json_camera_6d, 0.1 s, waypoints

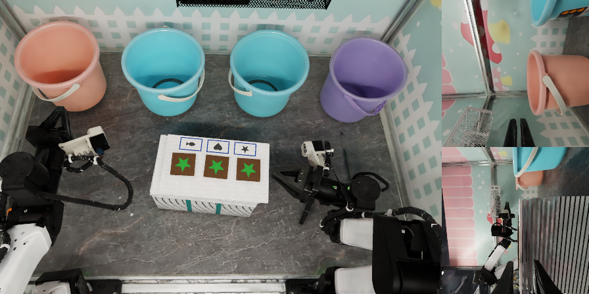R 135 64 760, -94 -31 9, -5 41 91, 20. L -357 -75 714, -1 -90 44, -6 44 90, 0. Camera 873, 5 -42 -91
{"right": {"position": [0.135, 0.064, 0.760], "rotation": [0.324, -0.854, 0.407, -0.051, 0.414, 0.909], "gripper": 0.020}, "left": {"position": [-0.357, -0.075, 0.714], "rotation": [0.998, 0.017, 0.060, -0.062, 0.438, 0.897], "gripper": 0.000}}

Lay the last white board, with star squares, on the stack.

{"right": {"position": [0.134, 0.061, 0.759], "rotation": [0.340, -0.851, 0.400, -0.041, 0.411, 0.911], "gripper": 0.020}, "left": {"position": [-0.357, -0.075, 0.714], "rotation": [0.998, 0.022, 0.057, -0.061, 0.432, 0.900], "gripper": 0.000}}
